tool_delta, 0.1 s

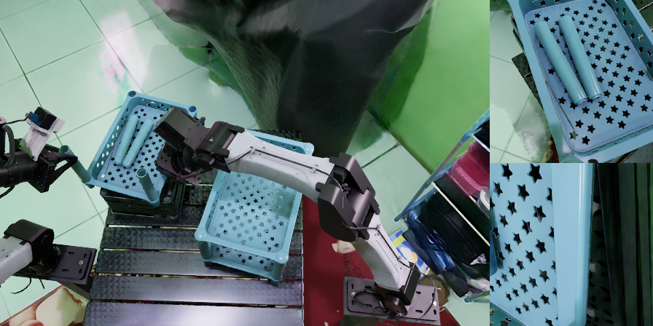R -175 846 437, -55 82 16, 78 58 -24, 12. L -359 750 420, 48 67 57, 79 -5 -60, 20. Camera 984, 0 88 48, 100 0 0

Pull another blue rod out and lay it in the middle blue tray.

R500500500500500500488 L499498503495498500480
